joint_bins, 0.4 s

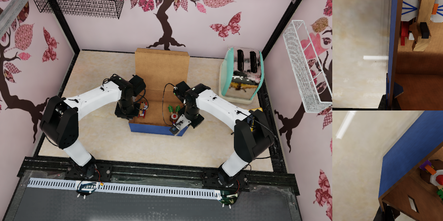R joints 38 93 70 -67 0 -97, 220 -131 96, -1 0 -100, 70 71 0, 2. L joints -33 95 71 -67 0 -32, 234 143 95, -2 0 -100, -4 -100 0, 5. Camera -184 -35 915, 50 1 -87, 6 -100 2

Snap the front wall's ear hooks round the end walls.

128 128 128 128 129 128 0 128 128 128 129 128 127 0
